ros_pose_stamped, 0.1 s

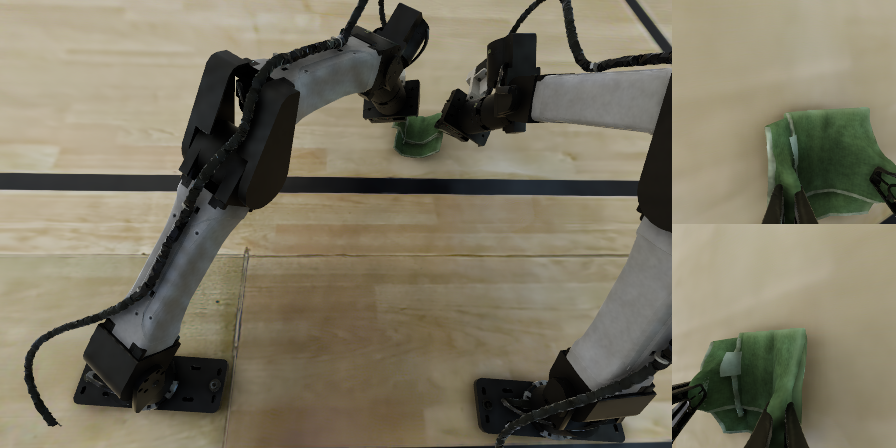R 501 -161 54, 54 32 -78, -12 -89 -44, 9. L 515 -74 57, 42 -37 -83, -16 -93 33, 9. Camera -25 42 562, 48 -1 -88, 6 -100 4
right_pose: {position: {x: 0.5012, y: -0.1607, z: 0.0539}, orientation: {x: -0.936, y: 0.121, z: -0.260, w: 0.203}}
right_gripper: {position: 0.0086}
left_pose: {position: {x: 0.5148, y: -0.0744, z: 0.0568}, orientation: {x: 0.955, y: -0.041, z: 0.228, w: 0.184}}
left_gripper: {position: 0.0088}

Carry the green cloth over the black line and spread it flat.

right_pose: {position: {x: 0.5020, y: -0.1630, z: 0.0415}, orientation: {x: -0.938, y: 0.115, z: -0.255, w: 0.206}}
right_gripper: {position: 0.0000}
left_pose: {position: {x: 0.5151, y: -0.0766, z: 0.0445}, orientation: {x: 0.956, y: -0.043, z: 0.224, w: 0.186}}
left_gripper: {position: 0.0000}
